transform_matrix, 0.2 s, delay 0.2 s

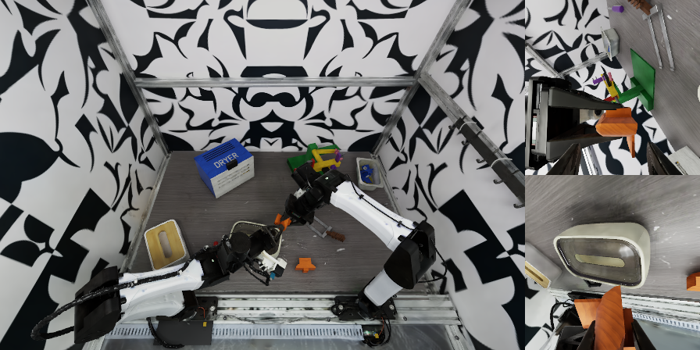R 239 -34 189, -9 49 -87, -36 -83 -43, 29. L 197 3 201, 62 -74 -25, 11 41 -91, 56. Camera -115 53 894, 62 -1 -78, 0 -100 0
right matrix: 0.928 -0.362 -0.089 0.239 -0.275 -0.827 0.489 -0.034 -0.251 -0.430 -0.867 0.189; gripper: 0.029
left matrix: -0.773 0.114 0.624 0.197 -0.536 0.409 -0.738 0.003 -0.339 -0.905 -0.255 0.201; gripper: 0.056

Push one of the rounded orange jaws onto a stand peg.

right gripper: 0.000
left matrix: -0.772 0.128 0.623 0.219 -0.530 0.410 -0.742 -0.023 -0.351 -0.903 -0.249 0.192; gripper: 0.057
